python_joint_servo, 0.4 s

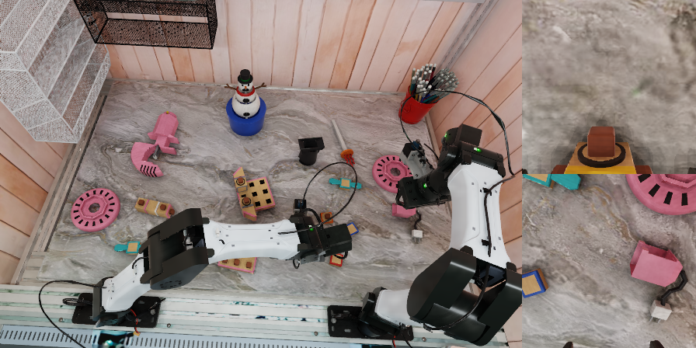R joints -21 82 72 -70 -7 -32, 265 -386 155, 20 5 -98, 20 -98 -1, 43. L joints -74 130 103 -56 -20 -73, 178 -125 24, 35 -1 -94, -1 -100 1, 88. Camera -91 -30 853, 50 1 -86, 4 -100 2
right.servo_j([-0.366, 1.425, 1.249, -1.217, -0.118, -0.561])
right.gripper.move(0.043)
left.servo_j([-1.293, 2.269, 1.792, -0.975, -0.341, -1.268])
left.gripper.move(0.088)

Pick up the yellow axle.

left.servo_j([-1.290, 2.269, 1.780, -0.970, -0.342, -1.262])
